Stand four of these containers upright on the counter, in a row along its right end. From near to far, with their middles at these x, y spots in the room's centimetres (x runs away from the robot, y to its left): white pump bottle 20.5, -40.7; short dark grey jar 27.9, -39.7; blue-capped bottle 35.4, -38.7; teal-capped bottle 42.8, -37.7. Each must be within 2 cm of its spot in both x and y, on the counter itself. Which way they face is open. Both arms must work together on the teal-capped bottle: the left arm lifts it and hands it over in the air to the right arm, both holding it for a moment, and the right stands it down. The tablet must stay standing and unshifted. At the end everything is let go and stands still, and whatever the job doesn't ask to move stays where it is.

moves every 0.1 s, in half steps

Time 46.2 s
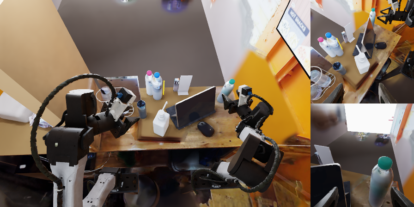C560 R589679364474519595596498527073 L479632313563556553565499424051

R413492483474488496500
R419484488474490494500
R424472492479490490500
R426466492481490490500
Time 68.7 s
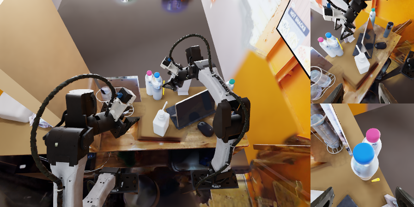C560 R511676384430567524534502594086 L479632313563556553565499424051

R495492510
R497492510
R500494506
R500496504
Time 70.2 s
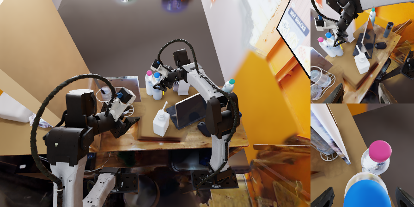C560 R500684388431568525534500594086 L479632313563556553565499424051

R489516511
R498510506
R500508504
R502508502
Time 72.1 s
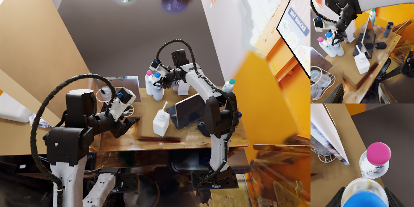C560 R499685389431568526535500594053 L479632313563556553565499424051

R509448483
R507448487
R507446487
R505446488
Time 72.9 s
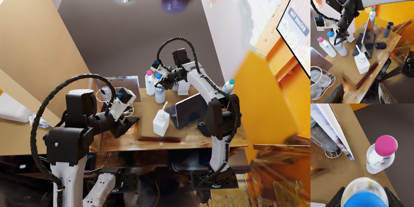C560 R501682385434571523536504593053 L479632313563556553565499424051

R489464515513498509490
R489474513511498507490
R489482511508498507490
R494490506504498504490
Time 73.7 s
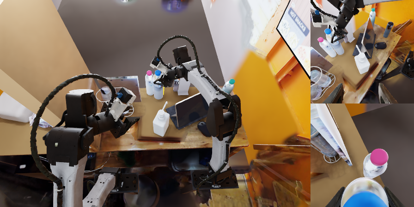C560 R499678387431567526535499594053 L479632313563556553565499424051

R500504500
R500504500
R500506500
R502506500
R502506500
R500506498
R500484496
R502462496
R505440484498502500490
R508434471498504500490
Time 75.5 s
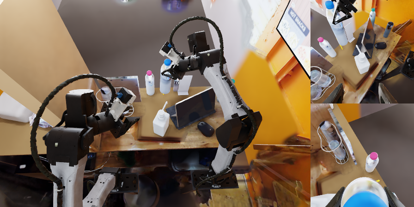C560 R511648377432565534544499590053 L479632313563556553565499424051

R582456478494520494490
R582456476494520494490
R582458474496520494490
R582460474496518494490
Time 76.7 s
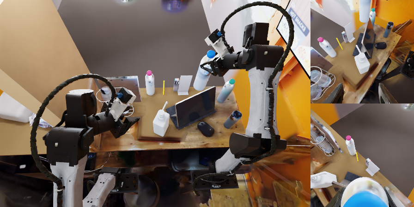C560 R550628367446565554569497572053 L479632313563556553565499424051

R577526460492508497490
R575540464488506499490
R573554470488506499490
R572558474490504501490
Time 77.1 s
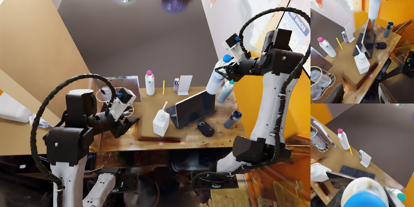C560 R564630362452566558575497566053 L479632313563556553565499424051

R566568481490504501490
R563568489494502502490
R556574496496500502490
R556574502500500502490
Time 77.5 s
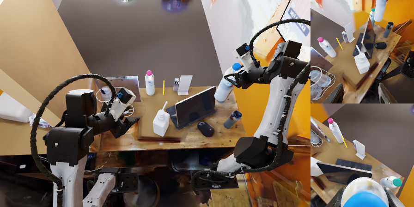C560 R575640360455568558579500562053 L479632313563556553565499424051

R554576506502500502490
R552576508502500502490
R550576508502500502490
R548576508502500502490
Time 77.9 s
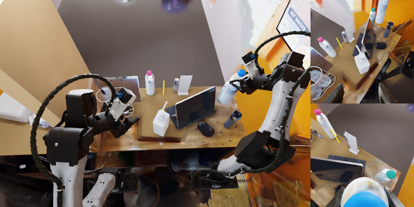C560 R585650361457568560581499559053 L479632313563556553565499424051

R548582508502500504490
R546586508
R546594508500500506490
R544600507498500506490
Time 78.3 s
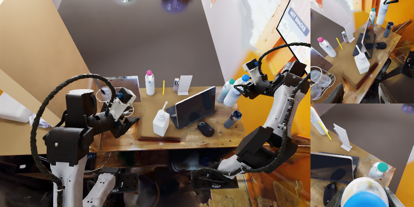C560 R592658362460566563582496557053 L479632313563556553565499424051

R528582504495498508490
R520580504494496506490
R512576501496496506490
R508582497493496508490
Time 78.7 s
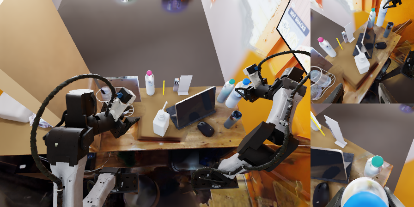C560 R597667364461566564583495556053 L479632313563556553565499424051

R504572494491498509490
R502566494491496509490
R498560494493496509490
R495564492491496509490
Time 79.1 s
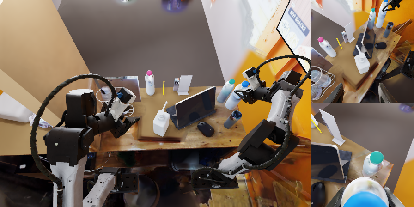C560 R598671364462566564583494556053 L479632313563556553565499424051

R493564489491498511490
R493562489489498511490
R493560489491496511490
R493558489491498511490
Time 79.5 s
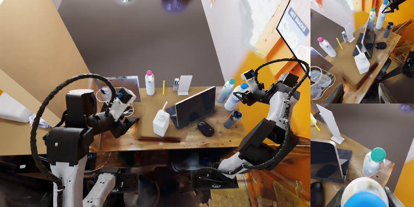C560 R598674364462566564583494556053 L479632313563556553565499424051

R491558489489496511490
R491554487489498511490
R491546487489498511490
R489542487489498511490
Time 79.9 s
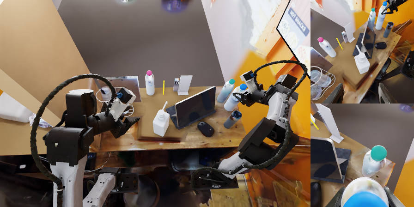C560 R598677365462566565583493556053 L479632313563556553565499424051

R489540485489498511490
R489540485489498511490
R489542485489498511490
R489536487489498511490
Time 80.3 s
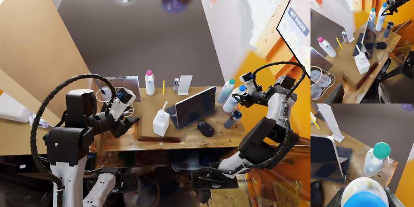C560 R598679364461567564583495556053 L479632313563556553565499424051

R493526489493498508490
R494510494496498506490
R496500494
R496498498
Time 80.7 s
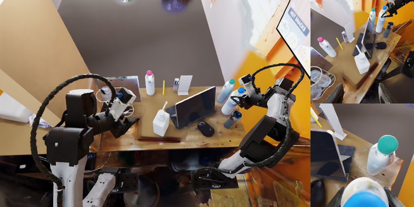C560 R597682363458567561582500557053 L479632313563556553565499424051

hold
hold
hold
R502496502
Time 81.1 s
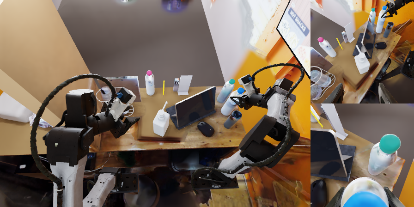C560 R597683362457567560582501557053 L479632313563556553565499424051

R502496502
R502494502
R502494502
R502494502
R502496502
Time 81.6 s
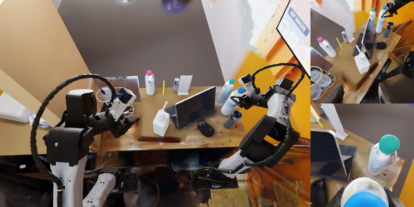C560 R597682363457567561582501557053 L479632313563556553565499424051

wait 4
R500506500
R500512500
R500518500
R500526500
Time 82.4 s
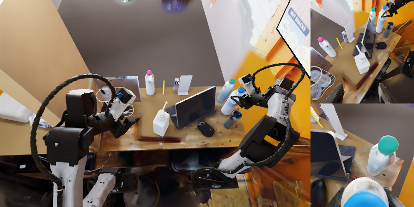C560 R597682363458567561582500557053 L479632313563556553565499424051

R500528500
R498528498
R496524496500500502527
R496520496500500500527
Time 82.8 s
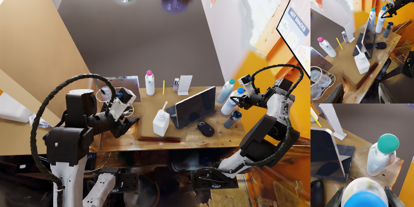C560 R597683364457566562582499557066 L479632313563556553565499424051

R496518496500500500523
R499526490492502499500
R499530486490502499500
R499528484488504499500
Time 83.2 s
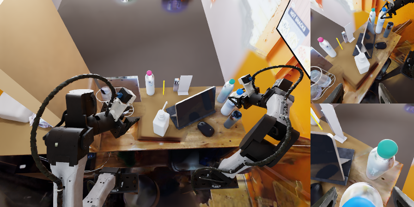C560 R597683364456564563582499558078 L479632313563556553565499424051

R508506477490502497500
R518480471492502495500
R527454462494502496500
R530436456496502496500
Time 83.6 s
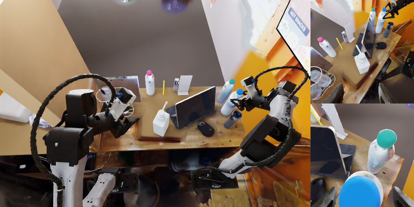C560 R600681360457566562583501557078 L479632313563556553565499424051

R513430443496504496500
R493434431494506498500
R468440427492508497500
R455448428490508497500
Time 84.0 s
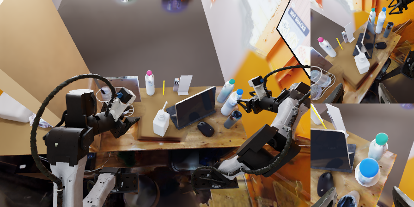C560 R600670352461566564584497554078 L479632313563556553565499424051

R439466435488508497500
R431484438484508501500
R422496448482508503500
R417498457482508503500
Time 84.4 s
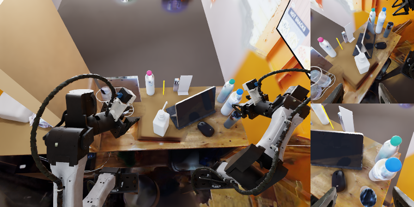C560 R589665343465568564585495552078 L479632313563556553565499424051

R416500465484508503500
R420502468484508503500
R424504470486508503494
R426504474486508501494
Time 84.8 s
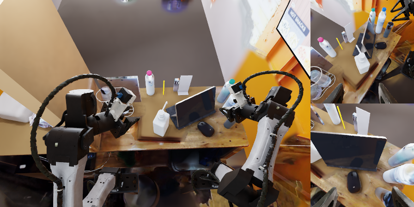C560 R574663338464571561584497554075 L479632313563556553565499424051

R428504476488510501494
R429500478490510499500
R433502481490512499500
R435502483492512497500
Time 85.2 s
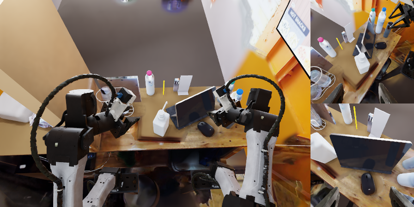C560 R559663333462573557582499557071 L479632313563556553565499424051

R437502485494512498500
R439502485494514498500
R441498489498516500494
R442498491498516500494
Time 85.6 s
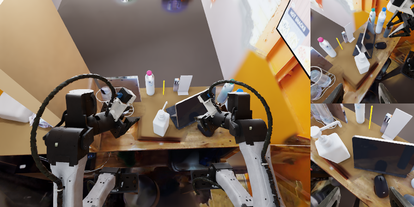C560 R545663327460575553579500561067 L479632313563556553565499424051

R442498493500518500500
R440496497502518500500
R440498499504518500500
R440496503506520500500
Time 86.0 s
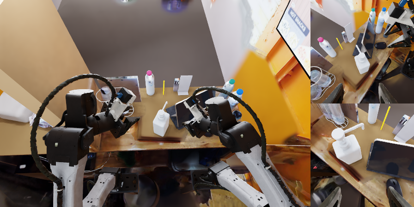C560 R533664322458576550577500564066 L479632313563556553565499424051

R437498509508522503500
R433502515510522503500
R460500523510524503500
R464502529510524503500
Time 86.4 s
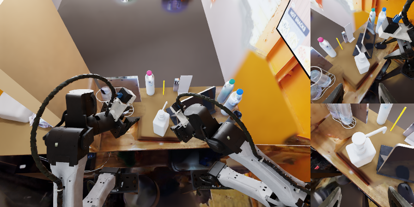C560 R521667319460577550577499564066 L479632313563556553565499424051

R463502531510522505500
R456502527512516505500
R468500524509514507500
R478498530509514507500
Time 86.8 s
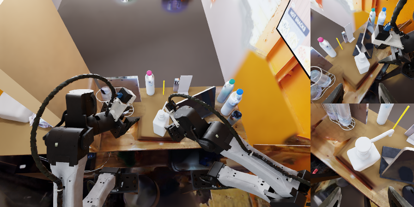C560 R516670321462577551579499561066 L479632313563556553565499424051

R483498533509512507500
R481502533510510505500
R484504529510510503500
R484502527510508505500
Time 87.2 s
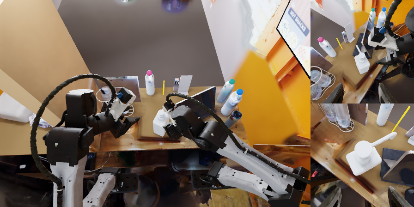C560 R514672323462576552580499560066 L479632313563556553565499424051

R484500529510508505500
R484500527508508505500
R484500527508508503500
R488496523508508503500
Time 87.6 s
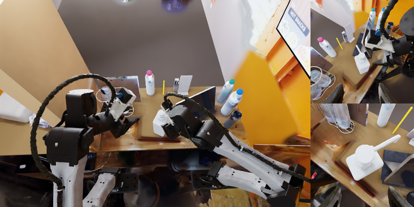C560 R512673324462576553580499560066 L479632313563556553565499424051

R492494519508508503500
R495492518508508503500
R497492516508508503500
R497492516508508503500
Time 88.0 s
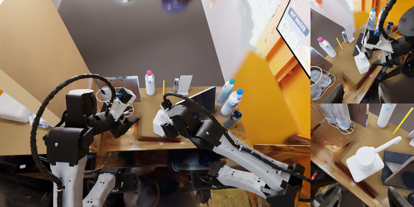C560 R511673325462575553580499560066 L479632313563556553565499424051

R499492516508508503500
R499492514506506502500
R497496510504504502500
R498498504
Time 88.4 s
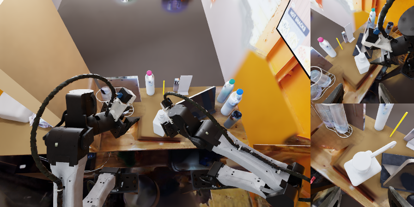C560 R511673327462574556582498557066 L479632313563556553565499424051

hold
hold
hold
hold
R489514511
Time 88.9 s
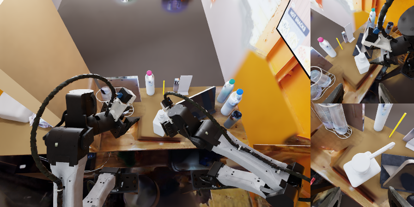C560 R511673327463573557582498557066 L479632313563556553565499424051

R478528526
R471544538
R466548544
R471534540
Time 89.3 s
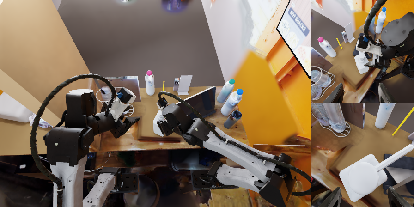C560 R508681331465575555583497556066 L479632313563556553565499424051

R473522536504496504500
R478508526506496504500
R484504521504496504500
R491500513
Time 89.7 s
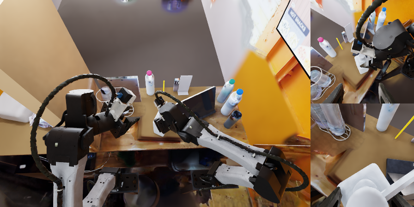C560 R504684335464574557583498556066 L479632313563556553565499424051

R497500508
R500500504
hold
hold
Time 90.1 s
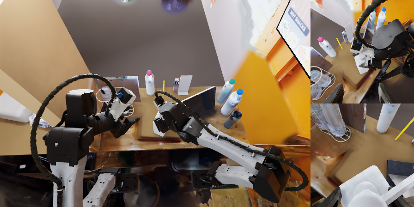C560 R504683335463573557583498556066 L479632313563556553565499424051

hold
R500500502500496500460
R500500502500498500460
R500500500500498500460
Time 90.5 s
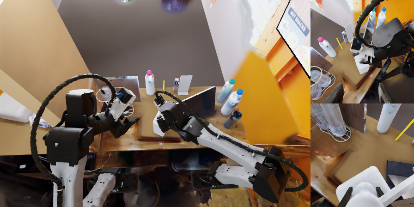C560 R504683336462573556582498557033 L479632313563556553565499424051

R500500500500500500468
R500500500500500500468
R500500500500500500468
R500490500
R500480500
R500458500
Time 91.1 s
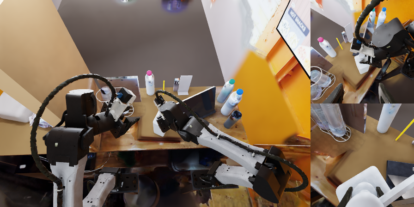C560 R504683335462574556582498557033 L479632313563556553565499424051

R500438500
R498438502
R493440508506502504490
R489442515511502511490
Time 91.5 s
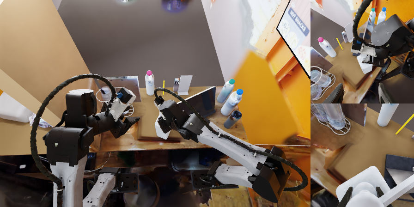C560 R506683333466579551581497558033 L479632313563556553565499424051

R485442517513502513490
R484440519513502513490
R484440519513502513490
R482442519515502513490
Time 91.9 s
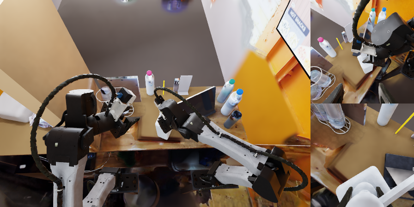C560 R506681333466579551581497558033 L479632313563556553565499424051

R482448521515502515490
R487462517513502511490
R491472511509502509490
R493478509508502507490
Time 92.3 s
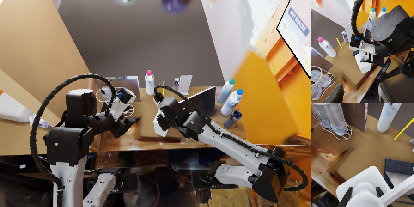C560 R505678335464576553581498558033 L479632313563556553565499424051

R495482508508502507490
R498484506506502504490
R498490502
R500496500
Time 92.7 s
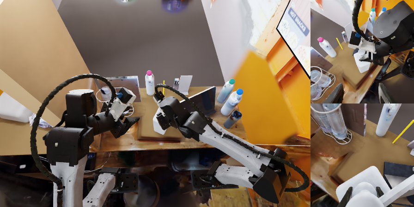C560 R504676336463574556582498557033 L479632313563556553565499424051

hold
hold
hold
R505478492
R509454489
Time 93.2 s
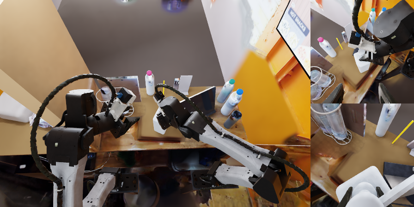C560 R504676336463574556582498557033 L479632313563556553565499424051

R526440472498498500490
R541438457
R565460445494496496490
R577486442491494491490
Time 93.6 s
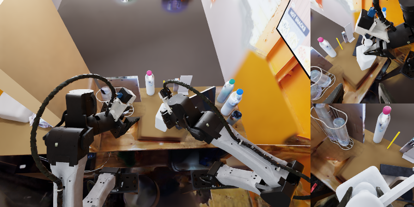C560 R509661331459569560582499557033 L479632313563556553565499424051

R582506446487492487490
R586518455487492487490
R587526463487490487490
R585532467487490487490
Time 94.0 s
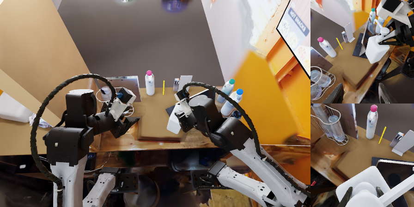C560 R522656327460568561583499556033 L479632313563556553565499424051

R581540470485488487490
R574550472483486489490
R570556475481486490490
R566556475481484492490
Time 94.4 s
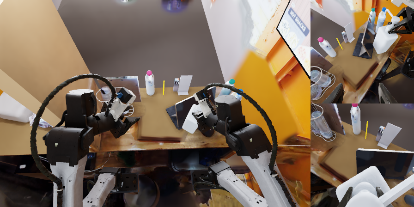C560 R542655327467569565587495550033 L479632313563556553565499424051

R558552476480482496490
R552550476482478499490
R546548476482476503490
R540544475483476507490
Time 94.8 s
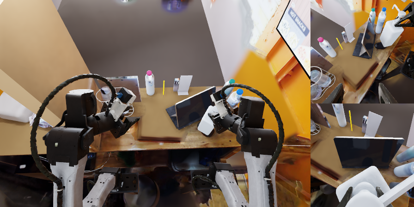C560 R558658326475571566590491544033 L479632313563556553565499424051

R536540477485474511490
R534534479487474515490
R533528483491474517490
R529522484494474520490
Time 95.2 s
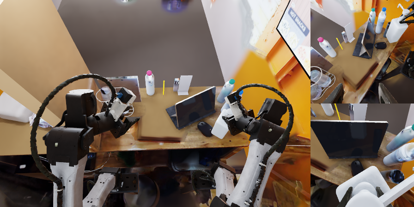C560 R572662325480575563591490541033 L479632313563556553565499424051

R527518484496474524490
R524514482498474526490
R521514484500474530490
R519516483501476532490
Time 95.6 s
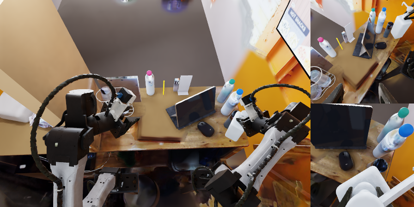C560 R587664324483578560590487542033 L479632313563556553565499424051

R515520485503474534490
R513520489505474537490
R485510493507476539490
R474516498509476541490
